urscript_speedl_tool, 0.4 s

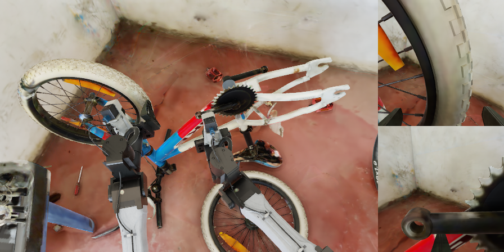R -53 689 459, -20 -8 98, 98 -1 20, 0. L -245 607 459, -1 -2 100, 96 -28 0, 85. Camera 1117, -13 84 53, 99 15 0

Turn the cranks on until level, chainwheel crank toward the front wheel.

speedl(in_tool([0.000, 0.000, 0.002, 0.00, 0.00, 0.00]), a=5) # right
rq_move(255) # right
speedl(in_tool([-0.007, -0.001, 0.038, 0.01, -0.01, 0.01]), a=5) # left
rq_move(19) # left
